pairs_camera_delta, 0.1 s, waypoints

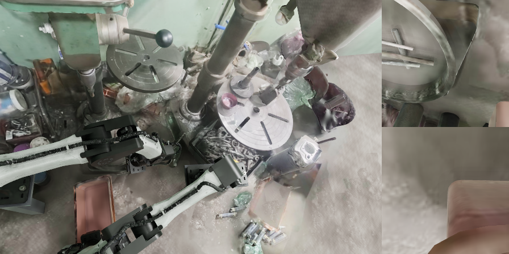R -370 432 896, -26 4 96, -19 -98 -1, 4. L -267 146 963, -63 21 75, 16 98 -13, 35. Camera 1100, 27 -40 -88

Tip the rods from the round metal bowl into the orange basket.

R: position x=-18 y=+4 z=-21 rotation rx=-1.0 ry=-4.0 rz=+0.3 grip=-4 | L: position x=-27 y=+10 z=+21 rotation rx=-0.6 ry=-1.5 rz=-0.2 grip=-1
